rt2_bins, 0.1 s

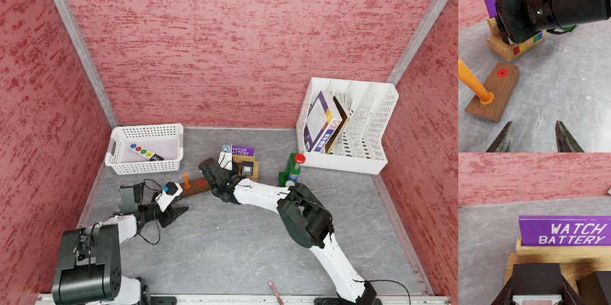R 486 62 85, 90 -12 -41, -12 -99 1, 44. L 308 217 80, 51 -74 -45, -82 -57 0, 45. Camera -128 71 884, 64 -2 -77, 0 -100 2

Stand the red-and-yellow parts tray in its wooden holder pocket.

0 128 128 126 129 127 128 255 128 128 128 128 128 128 132
